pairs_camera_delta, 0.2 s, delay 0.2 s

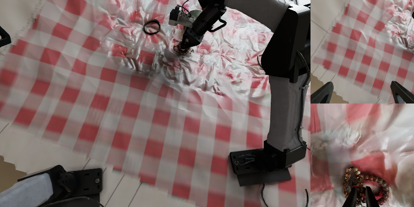R 118 -242 647, -42 32 85, 39 -78 49, 16. L -315 -114 272, -11 -17 98, 99 -8 10, 92. Camera 547, 6 -33 -94

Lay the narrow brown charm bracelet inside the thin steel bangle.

R: position x=+1 y=-2 z=-6 rotation rx=+0.4 ry=+0.2 rz=+0.1 grip=-16 | L: position x=+0 y=+0 z=+0 grip=+1
